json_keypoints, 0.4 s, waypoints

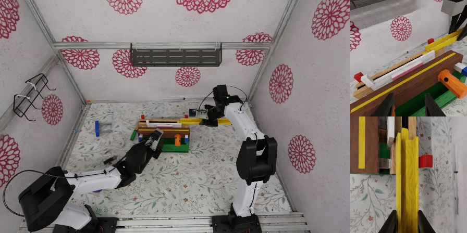R 433 -185 181, 31 43 -85, 94 -2 33, 29. L 334 27 193, 89 -40 -20, -45 -85 -28, 45. Camera -117 -51 881, 64 0 -77, -1 -100 -1
{"right": {"points": [396.1, -237.5, 282.4, 410.5, -184.9, 172.8, 456.4, -186.1, 189.1]}, "left": {"points": [226.6, 75.3, 216.4, 319.5, -0.4, 183.5, 348.2, 54.4, 201.8]}}

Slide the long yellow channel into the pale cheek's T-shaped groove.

{"right": {"points": [396.2, -236.6, 282.0, 399.8, -182.9, 169.0, 466.9, -184.6, 192.8]}, "left": {"points": [226.6, 75.4, 216.5, 319.1, -0.8, 183.2, 348.4, 55.0, 201.7]}}
